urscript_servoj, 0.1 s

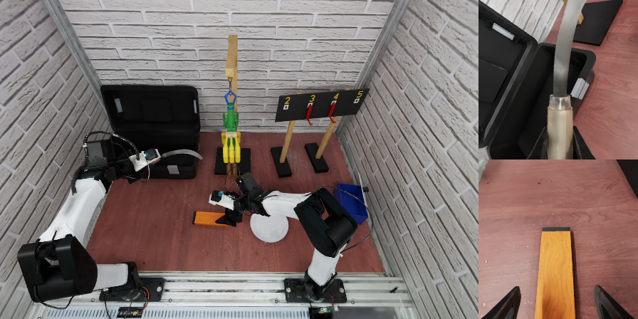R joints 39 101 51 -1 -35 -35, 257 25 67, 3 77 -64, 100 -6 -2, 75. L joints 10 76 61 -29 31 68, 377 284 222, 69 -40 -60, -72 -45 -53, 22. Camera -140 -39 904, 62 -1 -79, 0 -100 1
servoj([0.6820, 1.7662, 0.8907, -0.0190, -0.6155, -0.6150]) # right
rq_move(52) # right
servoj([0.1762, 1.3199, 1.0669, -0.5146, 0.5337, 1.1949]) # left
rq_move(195) # left

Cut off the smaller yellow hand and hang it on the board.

servoj([0.7728, 1.5074, 0.8312, -0.1514, -0.2865, -0.4314]) # right
rq_move(48) # right
servoj([0.0918, 1.1876, 1.0164, -0.1797, 0.5468, 1.0362]) # left
rq_move(255) # left
